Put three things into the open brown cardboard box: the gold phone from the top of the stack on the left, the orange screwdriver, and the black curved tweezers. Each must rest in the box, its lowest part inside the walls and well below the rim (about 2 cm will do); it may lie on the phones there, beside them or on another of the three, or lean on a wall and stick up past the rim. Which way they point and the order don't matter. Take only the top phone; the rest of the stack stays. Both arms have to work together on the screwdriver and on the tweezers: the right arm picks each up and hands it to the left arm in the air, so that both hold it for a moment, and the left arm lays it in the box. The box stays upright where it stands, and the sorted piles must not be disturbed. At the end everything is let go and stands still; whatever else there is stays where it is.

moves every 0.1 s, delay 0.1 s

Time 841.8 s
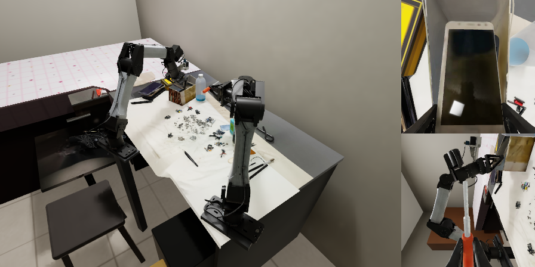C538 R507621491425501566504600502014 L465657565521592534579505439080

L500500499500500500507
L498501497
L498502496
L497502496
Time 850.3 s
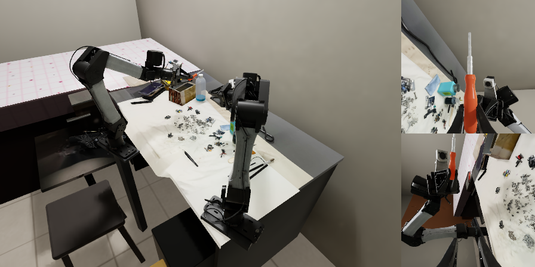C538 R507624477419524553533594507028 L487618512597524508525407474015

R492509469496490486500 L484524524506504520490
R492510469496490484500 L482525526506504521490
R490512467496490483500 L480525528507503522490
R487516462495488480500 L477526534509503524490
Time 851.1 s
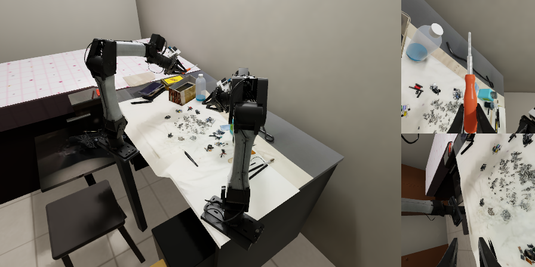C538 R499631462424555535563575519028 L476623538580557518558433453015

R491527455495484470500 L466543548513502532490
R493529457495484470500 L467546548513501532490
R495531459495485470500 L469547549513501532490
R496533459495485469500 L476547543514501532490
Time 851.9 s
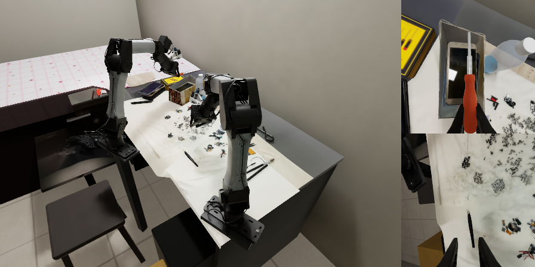C538 R488646444459590515583531546028 L464644565540582540580490440015

R503536460494487468500 L502560518505500511490
R506532463494489471500 L499552512503500506490
R509528468494492474500 L498543507501500503490
R513524474494495479500 L499530505
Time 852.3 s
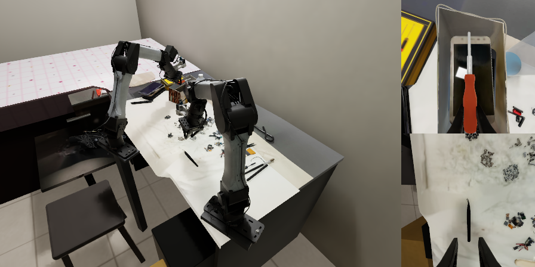C538 R484652437479597512581511558028 L466656568534584543579499439015

R514522477493498483500 L500521504
R516518480492500487500 L500519502
R515515482492501491500 L499521499498500502490
R514513483492502493500 L498522497497500503490
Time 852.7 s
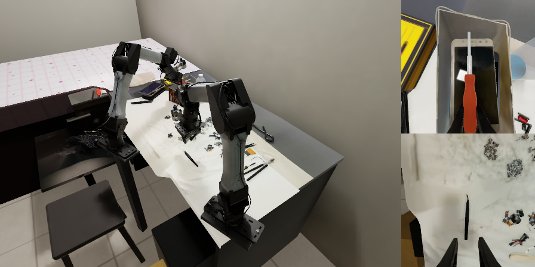C538 R484655435490599513579500562028 L466657570535582546579500439015

R513513482491502494500 L497523496496500503490
R512512482491502495500 L496523496496500503490
R511512482491502495500 L497523496496500503490
R510510484492501495500 L497521495496500503490
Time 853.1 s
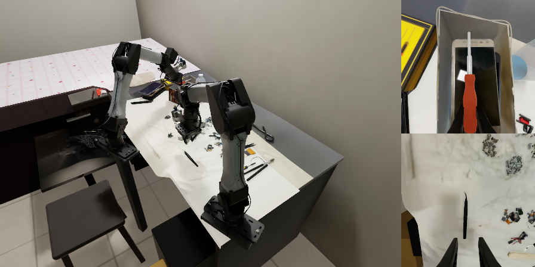C538 R486657433492599510579500562028 L466660570534582545579501439015

R507507489494501497500 L498513497497500502490
R504503494497501498500 L499503499
R502501498 L500498500
L500497500
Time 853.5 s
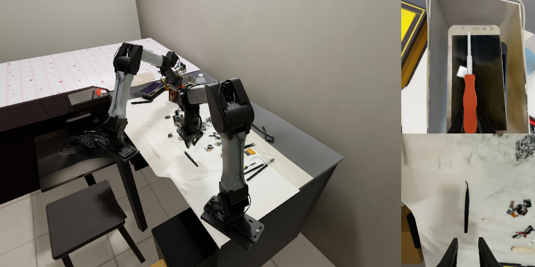C538 R487658430495600505579501561028 L465663569533584543579500439015

L500497500
L500497500
L500497500
L500497500
L500497500
L501498500
L500498500
R499507501 L500497500500500499514
R498516501501501501500 L500498501500500499513
R497529502501502501500 L501498500500500500511
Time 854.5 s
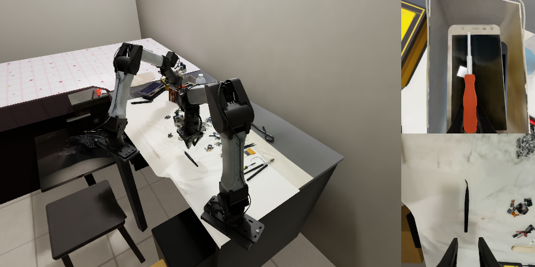C538 R488660430496600504580501561028 L465663569532584543579500439027

R496536504501503501500 L501497500
R494534506502503501500 L499487497
R493528508504503502500 L495478494
R493518509505502502500 L494471491
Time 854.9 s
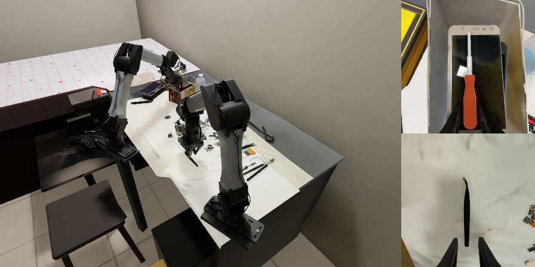C538 R488671428497600501581501558028 L465663569532585542579500439027

R493510509505501502500 L494464491
R493506508504500502500 L495463493503500498500
R494504505503499502500 L495468495
R496504503 L495476495
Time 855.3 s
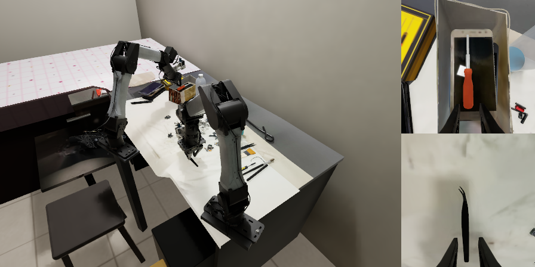C538 R487674430496600504582501557028 L464655566532585543579500439027

R496504501 L495481495
R496503501 L496485496
R497503501 L496484497
R497503501 L496481498
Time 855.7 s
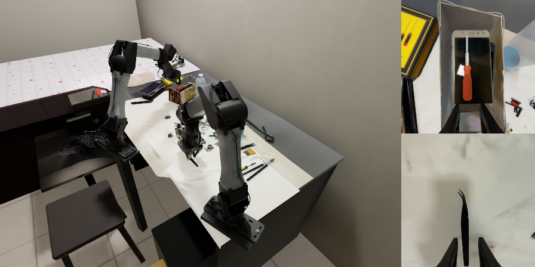C538 R487675430496600505582500557028 L463653565532585542579500439027

R497503500 L496479498
R497504500 L496478498
R497503500 L496481499
R497502501 L497485500
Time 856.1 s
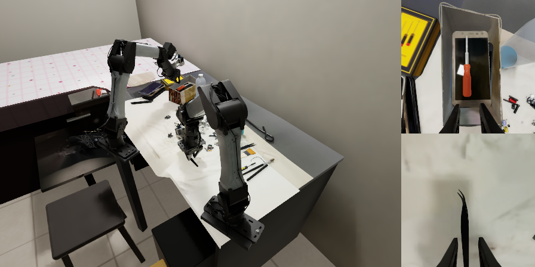C538 R487676430496600505582500557028 L463650564532585542579500439027

R497501501 L497488501
R497501501 L497489501
R497501500 L497490501
R498501500 L498490501
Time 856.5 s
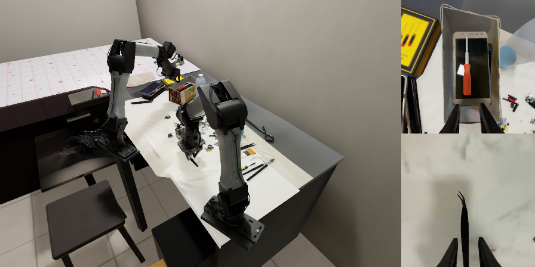C538 R487676431496600506582500557028 L462649564532585542579500439027

L499490501
L500493500
L500496500
hold
